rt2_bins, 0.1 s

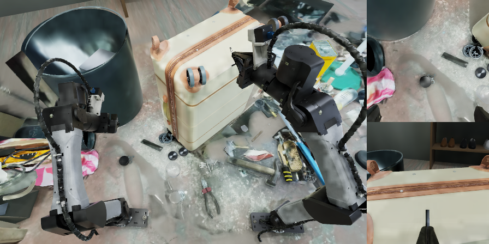R 364 -78 544, 83 54 -13, 55 -84 0, 3. L 272 352 310, 45 -2 -89, -1 -100 2, 93. Camera -87 45 932, 52 3 -86, 3 -100 -2

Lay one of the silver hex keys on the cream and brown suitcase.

0 139 135 128 130 126 128 255 128 128 128 128 128 128 0
